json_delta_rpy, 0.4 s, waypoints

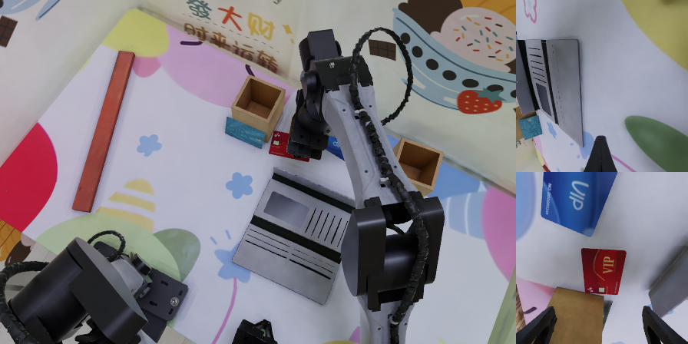R 381 67 69, 1 17 -99, -96 -27 -5, 81. L 35 -23 48, 64 -6 -77, -77 -5 -63, 0. Camera 55 1 811, 28 14 -95, 44 -90 0

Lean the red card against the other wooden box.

{"right": {"position": {"x": 0.8, "y": -1.9, "z": -9.8}, "rotation": {"roll": 0.0, "pitch": 3.1, "yaw": -1.7}, "grip": 0.85}, "left": {"position": {"x": 0.0, "y": 0.3, "z": 0.2}, "rotation": {"roll": 0.1, "pitch": -0.1, "yaw": -0.2}}}
